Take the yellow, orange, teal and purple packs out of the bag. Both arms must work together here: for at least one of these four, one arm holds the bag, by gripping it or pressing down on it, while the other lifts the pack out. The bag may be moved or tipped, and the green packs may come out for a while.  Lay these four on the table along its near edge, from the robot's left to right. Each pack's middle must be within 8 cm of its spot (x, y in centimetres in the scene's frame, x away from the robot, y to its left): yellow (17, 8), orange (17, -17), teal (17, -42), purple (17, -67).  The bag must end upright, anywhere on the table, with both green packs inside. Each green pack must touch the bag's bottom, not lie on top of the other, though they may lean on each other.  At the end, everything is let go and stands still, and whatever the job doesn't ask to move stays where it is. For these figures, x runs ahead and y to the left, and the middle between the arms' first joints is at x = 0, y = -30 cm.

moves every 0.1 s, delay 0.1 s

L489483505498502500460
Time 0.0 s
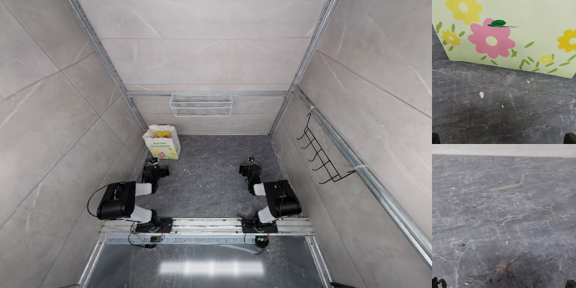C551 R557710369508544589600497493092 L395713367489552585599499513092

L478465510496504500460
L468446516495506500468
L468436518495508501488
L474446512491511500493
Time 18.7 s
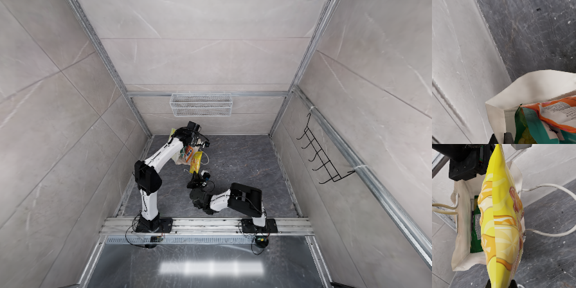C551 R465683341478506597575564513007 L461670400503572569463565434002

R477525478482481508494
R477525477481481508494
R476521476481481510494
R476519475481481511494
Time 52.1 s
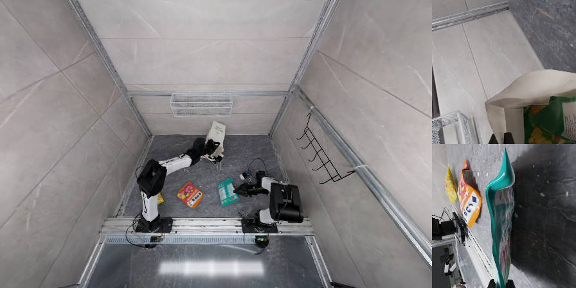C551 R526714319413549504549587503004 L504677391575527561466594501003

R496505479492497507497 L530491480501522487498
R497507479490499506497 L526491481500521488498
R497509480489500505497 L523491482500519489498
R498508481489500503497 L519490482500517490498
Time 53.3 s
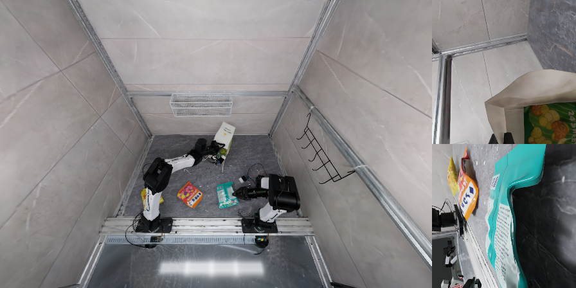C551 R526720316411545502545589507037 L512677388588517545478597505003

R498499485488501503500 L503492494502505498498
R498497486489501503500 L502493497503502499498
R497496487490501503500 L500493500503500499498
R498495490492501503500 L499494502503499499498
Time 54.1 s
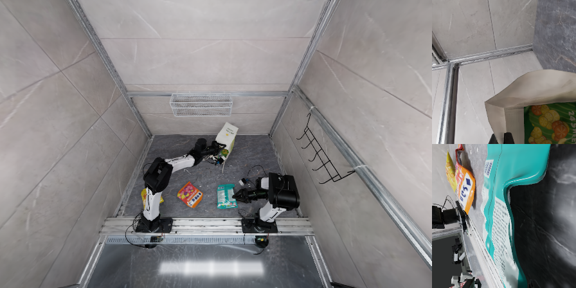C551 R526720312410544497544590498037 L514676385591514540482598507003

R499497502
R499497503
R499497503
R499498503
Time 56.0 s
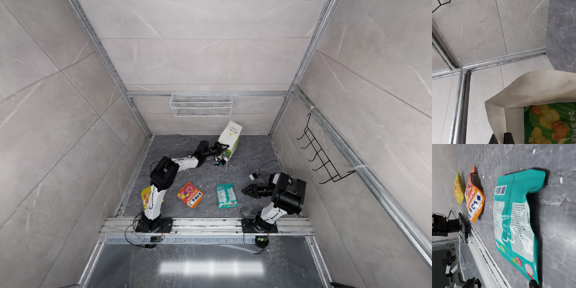C551 R540709318412546512547588507037 L520678386593504536489598517002

R509464499507502489500 L517497494507507493498
R510465501506505489500 L518499494507507493498
R508474500503504491500 L515499494506506494498
R510474502504506489500 L516499494505506494498
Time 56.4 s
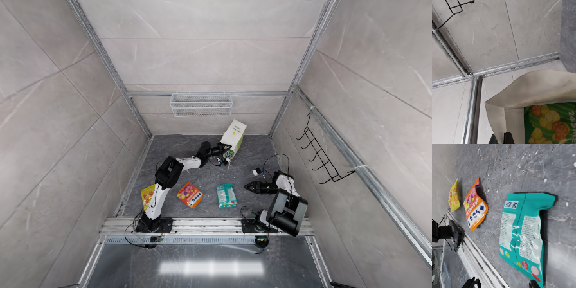C551 R543696321418553524557580519037 L524678386595496531496597525002

R512474505504507487500 L517499494505505495498
R515471509508509484500 L520498495505505494498
R516470512510510482500 L521500495505505494498
R517476512509511481500 L521503494505505495498
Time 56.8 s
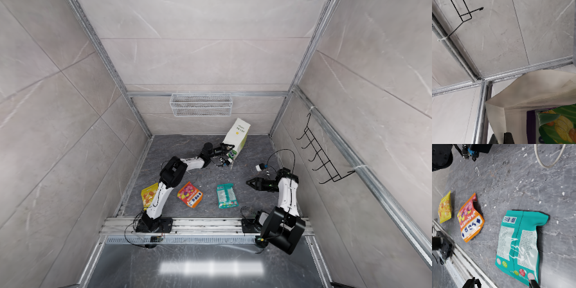C551 R545685324427558536567570525037 L529677385596489526502595532002

R519479516509512480500 L521507495503505496498
R521481518510512478500 L521511495502505497498
R522482521512513477500 L522513496501504497498
R525483524512513476500 L524520496500503499498
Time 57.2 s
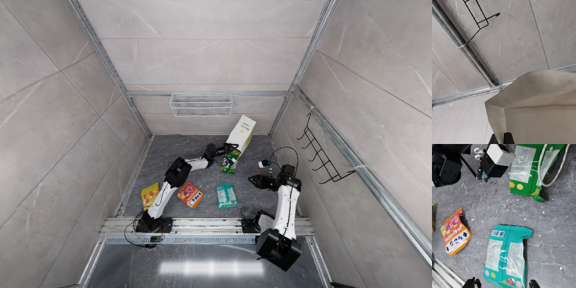C551 R548676326440563550579555526037 L536673384595478520512590542002

R527483526513514475500 L527530497497503501498
R529483528514514474500 L529538498495503503498
R529485528514514474500 L529545501492502505498
R527486526512513478500 L523549504489501507498
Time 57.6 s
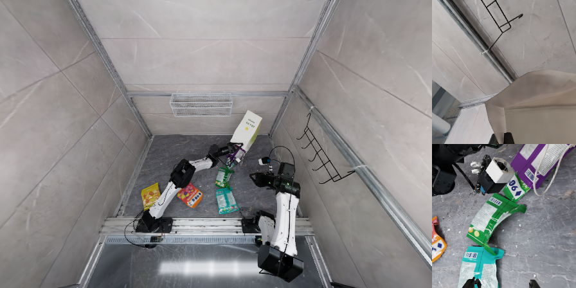C551 R551673330457567560590536525037 L542667381593465513523581553003

R527487525511512480500 L520552508487501509498
R526488524511511482500 L519554510486500510498
R524487523511510483500 L519555511485500511498
R523487522511510484500 L520558511485500511498
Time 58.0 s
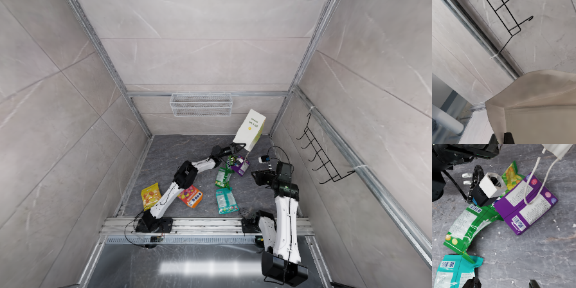C551 R554671333470569566595521522037 L546666379591460509527577558003

R522488521510509485500 L521558510484500512498
R521488520510509485500 L518558512483500512498
R521489520510509485500 L515559513481499513498
R519489518510508487500 L513558514481499514498
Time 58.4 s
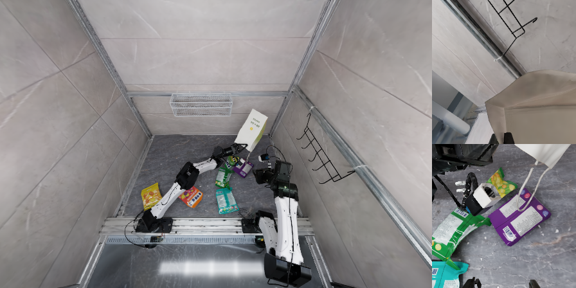C551 R556670335478569569597511520037 L548666378590458507530574560003

R518490516509508490500 L512558515481499514498
R516492514507507492500 L512558514481499514498
R513492513506506494500 L512558514481500514498
R512492512506505494500 L512557513481500514498
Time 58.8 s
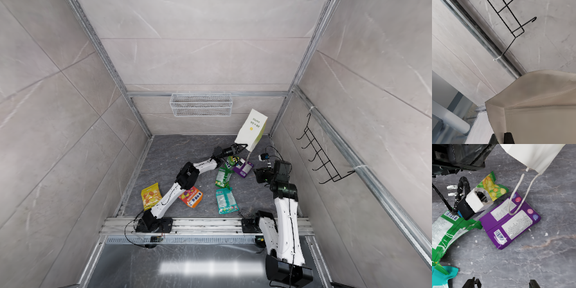C551 R558670336483568572598505518037 L548667379591458508529575560003

R512492512506505494500 L511551511482500513498
R511493511506505495500 L509540509485500511498
R508494509504504497500 L507525505490501508498
R505496506503502498500 L504513503494501505498
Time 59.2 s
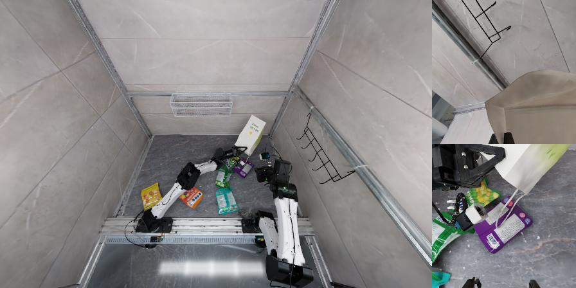C551 R560669338488566574599501515037 L550678381594467513522583551003

R502497504 L502506502497501503498
R500497501 L501502501
hold
L500497499
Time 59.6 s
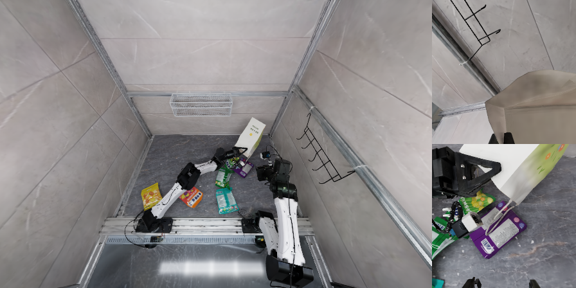C551 R561667339490564576599499514037 L551681382595472515519587546003

L500496499
L499496499
L499496499
L499496499
L500496498
L500496499
L499496499
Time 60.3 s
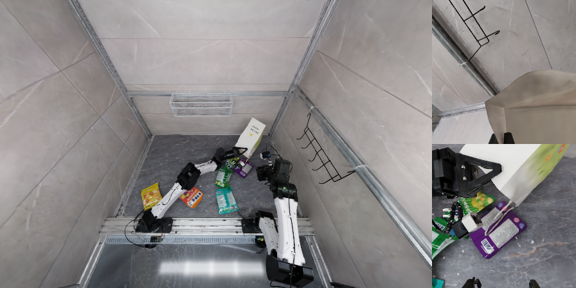C551 R561667339490564576599499514037 L551682382595472514518587546003

L499496500
L500496499
L500496499
L500496500
L499497500
L500498500
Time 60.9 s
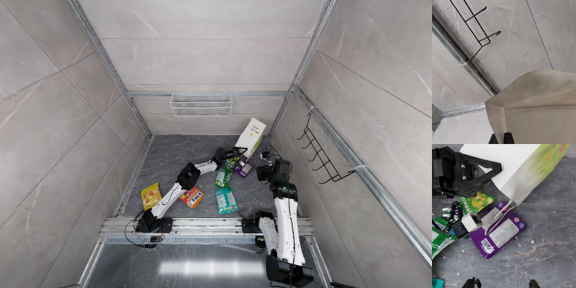C551 R561667339490564576599499514037 L551681381595472514519586547003

hold
hold
hold
L512493504
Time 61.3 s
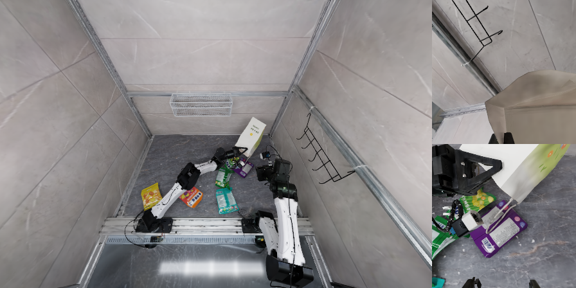C551 R561668339490565576599499514037 L551680381595471514520586547003

L524485507501499499498
L523475505499499500498
L518475501494499503498
L509477500489499507498
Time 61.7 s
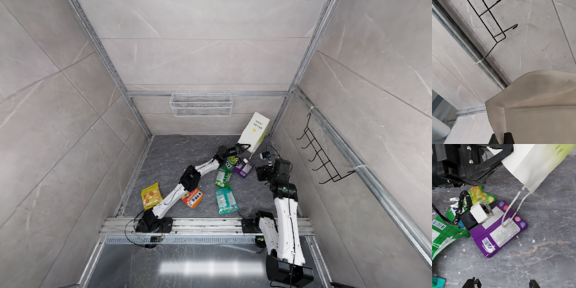C551 R561668339490565576599499514037 L556672382593465511525582552003

L502466501488499506498
L485449498486498503498
L471433494484497499498
L459431491483495496498
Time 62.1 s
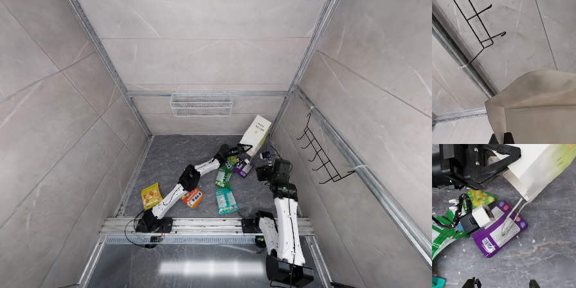C551 R561668339490565576599499514037 L557673381596476514517590540003

L454434491484494493498
L451446494484494492498
L449457498483493492498
L448463500482492492498
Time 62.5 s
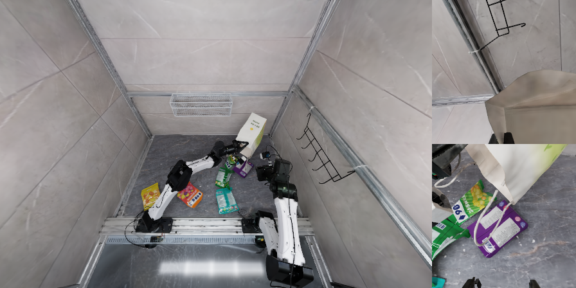C551 R561668339490565576599499514037 L546659376595478521517595526003

L450464500483492492498
L449460497483491490498
L447457495483491489498
L450461495485491489498
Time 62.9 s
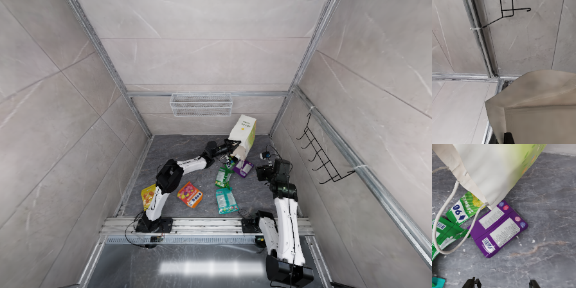C551 R561668339490565576599499514037 L534655376593480532518598509003

L448466496484490488498
L446473498483489487498
L454481499485491488498
L453484501485490486498
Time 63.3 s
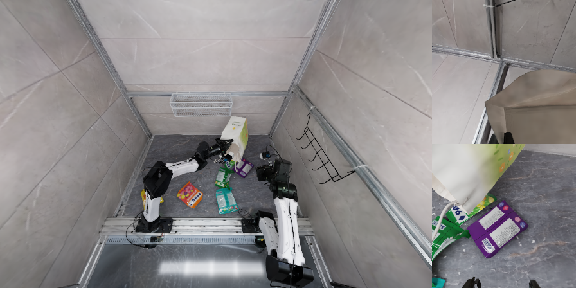C551 R561667339490565576599499514037 L521649374588480543524597495003

L450485501485489484498
L458487499487491486498
L454481499488489484498
L450476499488488482498
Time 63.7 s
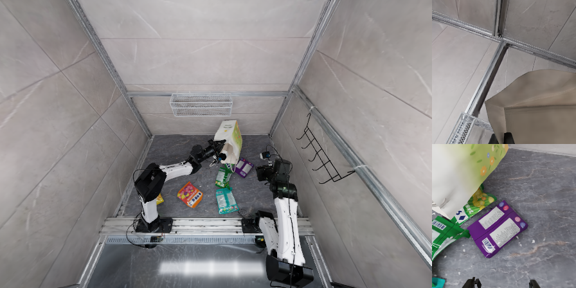C551 R561667339490564576599499514037 L510651375582480554533593483003

L457478498490490485498
L453477499489489483498
L450478499488487481498
L458485498490490485498
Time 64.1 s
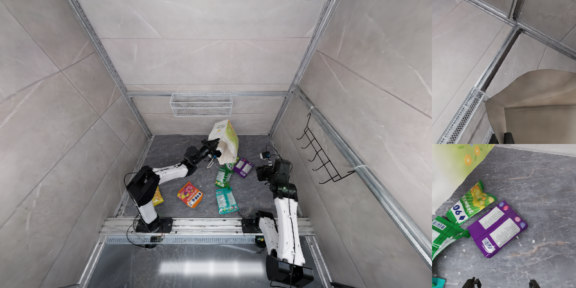C551 R561667339490564576599499514037 L500647375574478564546586477003

L458485499491489485498
L460486499492489485498
L459490498491489485498
L466490497493491488498
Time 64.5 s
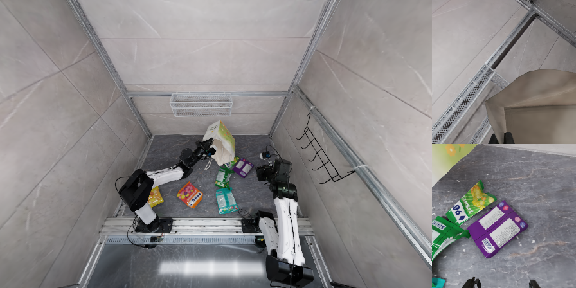C551 R561667339490564576599499514037 L491646376564477573557578474003

L469489498495492489498
L472491497495493490498
L473494497495494491498
L474494497496494492498
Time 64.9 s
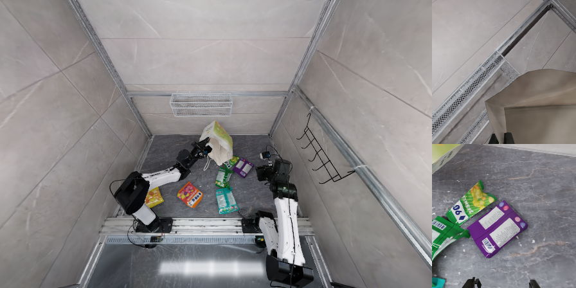C551 R561667339490564576599499514037 L485645376558477578565571473003

L476494497496494492498
L477495496497495493498
L478496496496495493498
L478496496497495494498
